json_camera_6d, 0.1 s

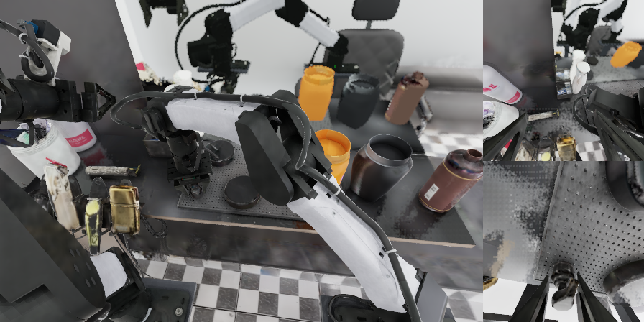R -116 73 642, 5 71 70, 98 -18 11, 37. L -293 -120 484, 22 -26 94, 97 13 -19, 92. Camera 539, -4 -69 -72
{"right": {"position": [-0.116, 0.073, 0.642], "rotation": [-0.201, -0.683, 0.703, 0.978, -0.179, 0.105], "gripper": 0.037}, "left": {"position": [-0.293, -0.120, 0.484], "rotation": [0.071, -0.958, -0.277, 0.973, 0.127, -0.191], "gripper": 0.092}}

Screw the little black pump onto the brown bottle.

{"right": {"position": [-0.116, 0.072, 0.644], "rotation": [-0.200, -0.683, 0.702, 0.978, -0.179, 0.104], "gripper": 0.026}, "left": {"position": [-0.293, -0.120, 0.484], "rotation": [0.070, -0.958, -0.278, 0.973, 0.127, -0.193], "gripper": 0.092}}
